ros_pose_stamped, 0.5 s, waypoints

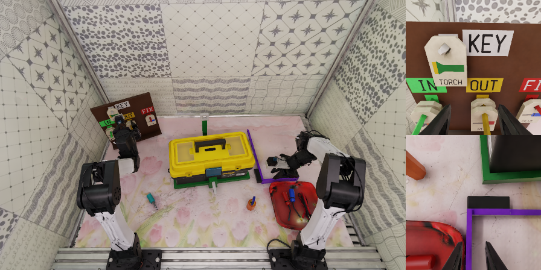R 321 -279 65, -6 54 -84, 100 8 -2, 28. L 523 409 189, 92 38 -8, 38 -93 1, 57. Camera -107 29 895, 62 2 -78, 0 -100 -2
right_pose: {position: {x: 0.3209, y: -0.2786, z: 0.0650}, orientation: {x: -0.652, y: -0.704, z: -0.185, w: 0.214}}
right_gripper: {position: 0.0284}
left_pose: {position: {x: 0.5227, y: 0.4086, z: 0.1888}, orientation: {x: -0.719, y: -0.147, z: -0.668, w: 0.126}}
left_gripper: {position: 0.0572}

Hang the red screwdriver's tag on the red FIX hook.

right_pose: {position: {x: 0.3207, y: -0.2782, z: 0.0649}, orientation: {x: -0.653, y: -0.703, z: -0.182, w: 0.214}}
right_gripper: {position: 0.0276}
left_pose: {position: {x: 0.5283, y: 0.3908, z: 0.1329}, orientation: {x: -0.709, y: -0.153, z: -0.675, w: 0.134}}
left_gripper: {position: 0.0589}
